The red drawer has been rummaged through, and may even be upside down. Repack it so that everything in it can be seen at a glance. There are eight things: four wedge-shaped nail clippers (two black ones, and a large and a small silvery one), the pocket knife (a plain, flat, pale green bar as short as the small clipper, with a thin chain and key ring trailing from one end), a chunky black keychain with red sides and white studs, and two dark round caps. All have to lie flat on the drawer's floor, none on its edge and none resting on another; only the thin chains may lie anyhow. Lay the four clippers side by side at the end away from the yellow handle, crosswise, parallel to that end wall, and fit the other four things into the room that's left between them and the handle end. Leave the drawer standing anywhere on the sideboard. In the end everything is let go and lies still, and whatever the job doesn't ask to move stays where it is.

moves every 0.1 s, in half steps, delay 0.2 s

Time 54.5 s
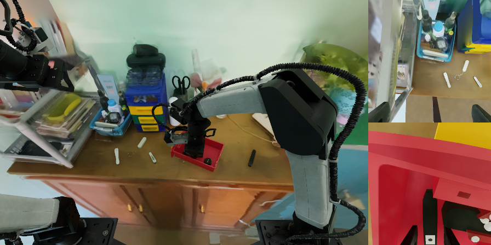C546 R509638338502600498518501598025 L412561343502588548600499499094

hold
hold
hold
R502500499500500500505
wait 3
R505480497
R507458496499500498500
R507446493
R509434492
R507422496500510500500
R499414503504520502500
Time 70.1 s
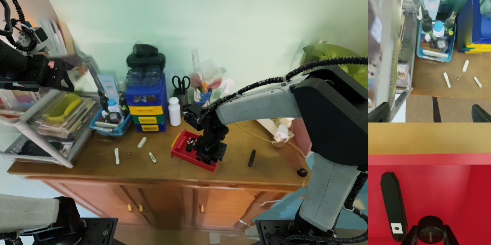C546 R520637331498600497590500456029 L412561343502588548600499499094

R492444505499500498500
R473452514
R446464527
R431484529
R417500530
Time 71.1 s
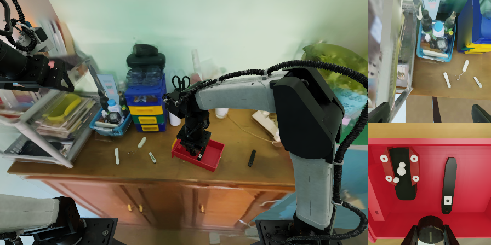C546 R505628337499600496590499457029 L412561343502588548600499499094

R477554512505504504500
R479552511505502504500
R480540510
R480532510
R479524511505502504500
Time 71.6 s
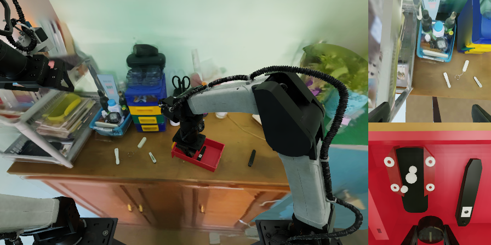C546 R503634337500600495590498457029 L412561343502588548600499499094

R476520515505502504500
R476516515505500504500
R478516514505500504500
R476512515505500504500
R476512515506500506500
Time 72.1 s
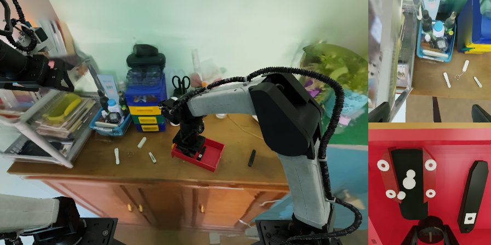C546 R503636337500600495590498456029 L412561343502588548600499499094

R476512515506500506500
R476510515506500506500
R476510515505500504500
R478510514505500504500
R478510514505500504500
R476510515505500504500
R476510515505500504500
R476510515505500504500
R476510515506500506500
R476508515506500506500
R478506514506500506500
R480504513505500504500
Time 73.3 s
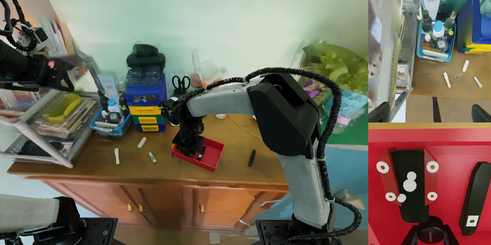C546 R502637338500600495590498456029 L412561343502588548600499499094

R480504513505500504500
R480504513505500504500
R481504512505500504500
R480502510505500504500
R480502510505500504500
R468500517510500508500
R458500524512500511500
R459500525512500511500
R465500524511500510500
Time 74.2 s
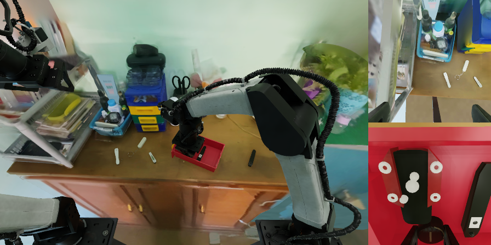C546 R502637338500600496590499457029 L412561343502588548600499499094

R474500519507500507500
R477502516506500506500
R489504509504502502500
R501506502499502498500
R501506502
R499506503
R499506503
R499506503
R499506503
R499506503
R499504503
hold
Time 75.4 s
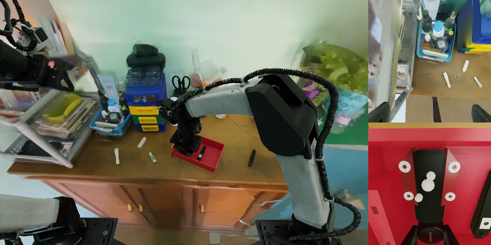C546 R500637339498600498590501457029 L412561343502588548600499499094

hold
hold
hold
hold
R500502500502500499514
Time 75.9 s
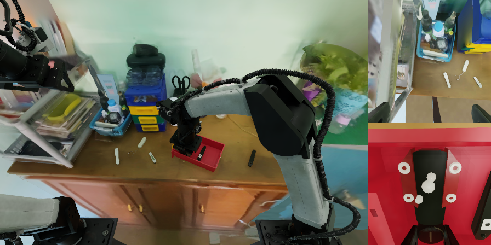C546 R499637339498600497590501456029 L412561343502588548600499499094

R500502500502500499505
hold
R499500503503500501495
hold
hold
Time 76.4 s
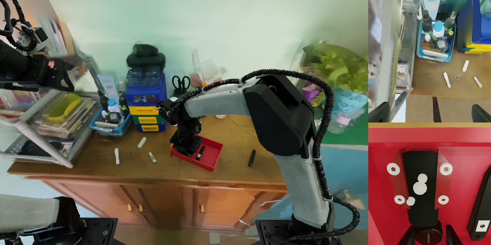C546 R500638339498600497590500456034 L412561343502588548600499499094

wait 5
R501474502
R502448499504500502500
R507414496
R511380491500500500500
R539362495
R568366493
R619408490503502501500
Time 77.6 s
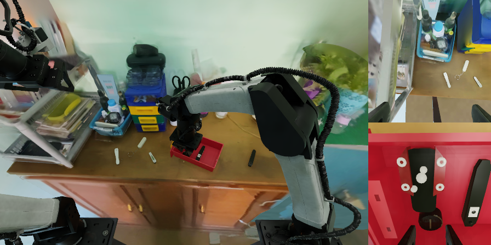C546 R499631339498600497590501456034 L412561343502588548600499499094

R651450496504502502500
R673486487501502497500
R662496491502498499500
R651496493504494502500
R649496494506492501500
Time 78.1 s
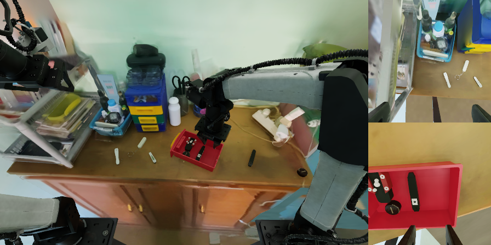C546 R524619337498600497586500450034 L412561343502588548600499499094

R648494495507490503500
R644494500508488502500
R608514503509486504500
R574532506510484501500
R534536502506484501500
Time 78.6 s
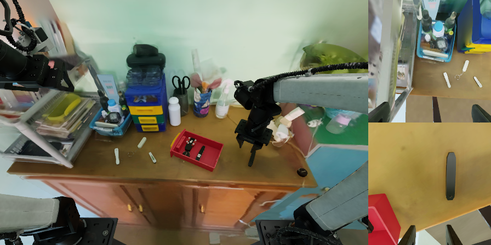C546 R556621334498600495583499445034 L412561343502588548600499499094

R513528502506486501500
R504512507507490503500
R504506507506494501500
R504500507504494502500
R505500504
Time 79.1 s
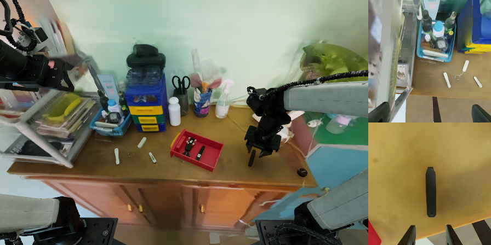C546 R562627333498600495586499449034 L412561343502588548600499499094

R504500502
R504500502
R504500502
R504500500
R504500500
R504500500
R504500500
R504500500
hold
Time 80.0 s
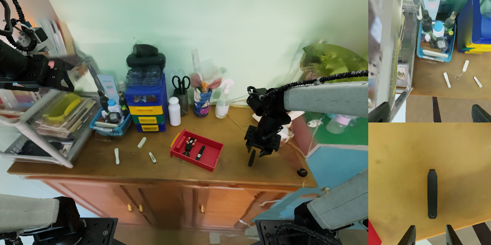C546 R562627334498600496587500450034 L412561343502588548600499499094

hold
R498496501
R498496501
R498496501
R497504511506502501500
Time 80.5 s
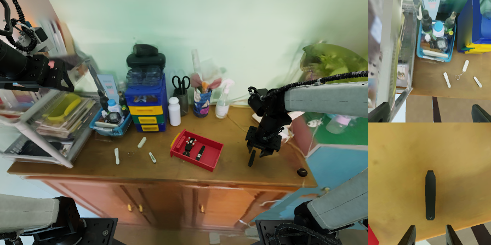C546 R563628333498600496587500452034 L412561343502588548600499499094

R499512522510502501500
R500532523510502501500
R503548524507502500500
R502552515
R503550508499500498500
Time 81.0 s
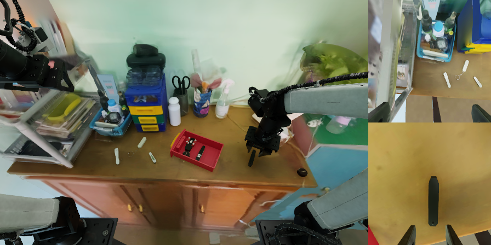C546 R563630335497600500587502451034 L412561343502588548600499499094

R502536503
R501526502497500499500
R502520499
R502518499494502499500
R502516496494500499500
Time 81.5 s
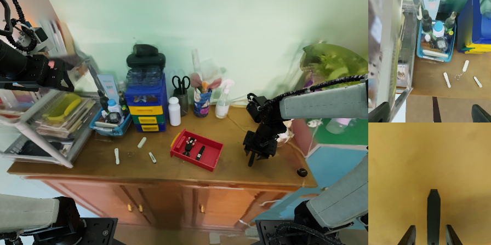C546 R563636336497600500587503451034 L412561343502588548600499499094

R501514497
R501510497
R501510497
R501510497
R501510497
R501510497
R501508497
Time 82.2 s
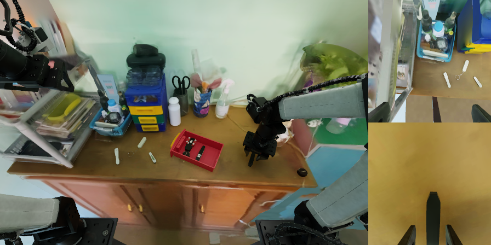C546 R563637336497600500587502451034 L412561343502588548600499499094

R500504500
hold
hold
hold
R500500500500502500476
R500500500500502500476
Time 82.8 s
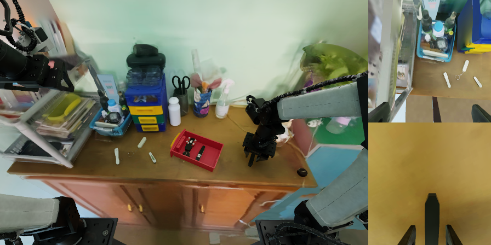C546 R563638335498600498587501451034 L412561343502588548600499499094

R501500502500502500488
hold
hold
hold
R500500500500502500505
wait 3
R499476503
R499450503502500499500
R500410493499500498500
R504372483497498499500
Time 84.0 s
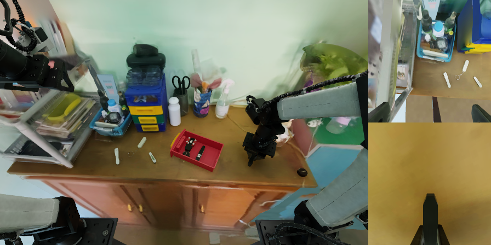C546 R564638335498600498587501451014 L412561343502588548600499499094

R470358479
R439366470494494499500
R386420465489494497500
R351464465485496495500
R339494475488500496500
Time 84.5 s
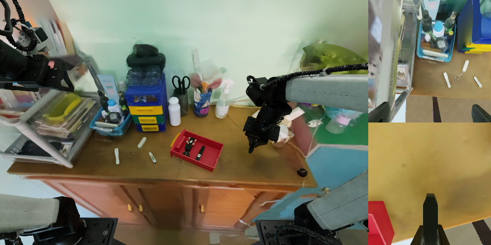C546 R557618338497600501589503454014 L412561343502588548600499499094

R341506491493504497500
R377516496500508500500
R410524499502510503500
R456530497501512502500
R478526499501510502500
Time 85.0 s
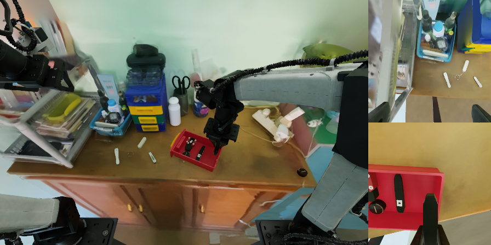C546 R527620336499600497592500461014 L412561343502588548600499499094

R486512497
R490508492
R492504491
R492502491
R494502490
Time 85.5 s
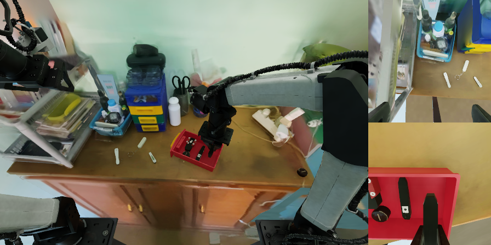C546 R524624337498600498590500456014 L412561343502588548600499499094

R494502490
R493502488
R493502488
R495502489
R496502490
R496502490
R496502490
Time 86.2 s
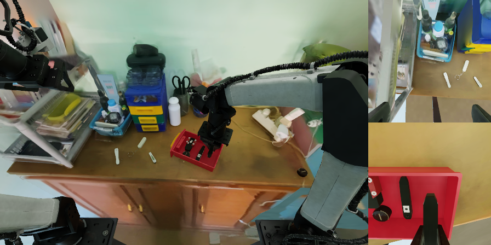C546 R523624336498600498590501456014 L412561343502588548600499499094

R496502490
R496502490
R496502490
R496502493
R496500493
R497500495
R497500495
R497500495
R497500495
R497500495
R497500495
R498500497
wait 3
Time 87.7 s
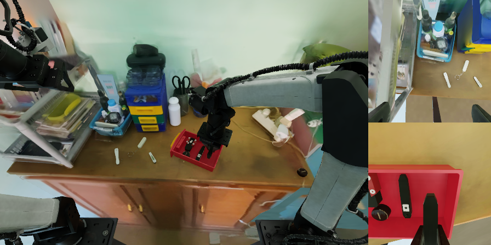C546 R523624336498600498590500456014 L412561343502588548600499499094

R493512504501500502500
R486524511505500504500
R484546512505502504500
R484562512
R489560509
R493552507504500502500
R494534506504500502500
R496524505501500502500
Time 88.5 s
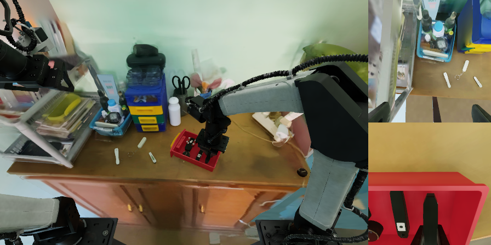C546 R522634336499600497590500456014 L412561343502588548600499499094

R496512505
R498506504
R499504503
hold
hold
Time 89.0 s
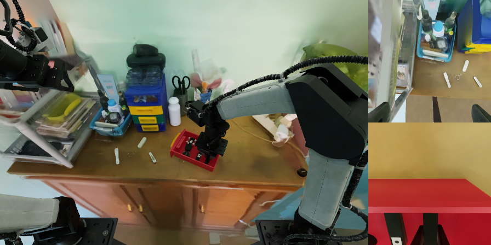C546 R522638336498600498590500456014 L412561343502588548600499499094

hold
R501502502500500500514
R501502502500500500505
hold
R500502500500500500495
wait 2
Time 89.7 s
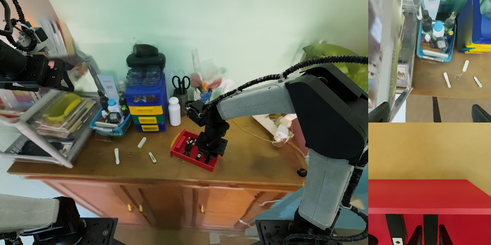C546 R522638336498600498590501456019 L412561343502588548600499499094

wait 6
R503478498 L509506499499496503460
R504456495 L515514498499492503460
R510424489499494498500 L533538496493484504460
R513390487496488498500 L546554495492476505479
R531358490498464501500 L567580498484466505489
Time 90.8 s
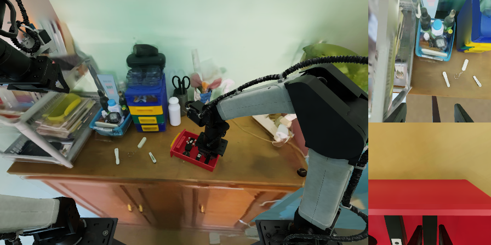C546 R522638335499600497590500456019 L414563343502589546600499499049

R552344489499442503500 L578600504479456504500
R604384471497424499500 L586608503478450499500
R650426461496414498500 L591612502476446496500
R667458450494408499500 L599612497476444491500
R661472445492404503500 L610608491476444484500
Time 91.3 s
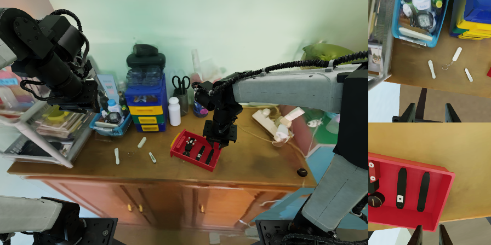C546 R529619335498600498598502478019 L433581340497595530599500511034

R650470456498398504500 L609608486476446484500
R648470465500396504500 L608610485475446483500
R651470467503394501500 L603606488476448484500
R652472469502392499500 L598604491476450484500
R639474466503398498500 L570598492482460490500
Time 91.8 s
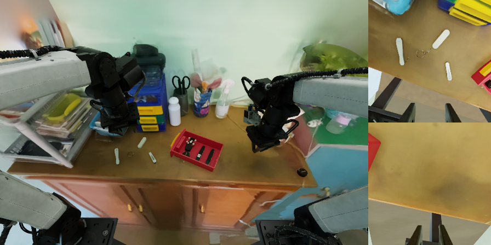C546 R563616328499600495597502525019 L454603338498599511593498536034

R624474465502402499500 L544596491488472496500
R589476466501418497500 L515574486491482501500
R565478472501432497500 L502554485492490503500
R531478478501452497500 L499532487495494503500
R516478483501468497500 L499522487493496504500
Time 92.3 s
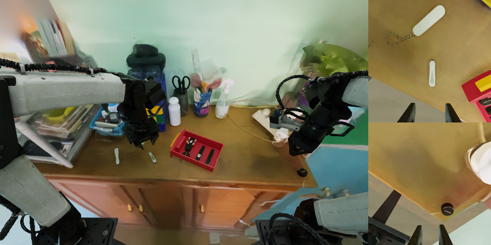C546 R589614325500600496576503565019 L465620337502600503585497553034

R508478486501482497500 L496518486493498504500
R506478487501488497500 L497516483492498505500
R506478487501494497500 L497516483492500505500
R506478487 L495516484492500505500
R506478487 L495516484492500505500
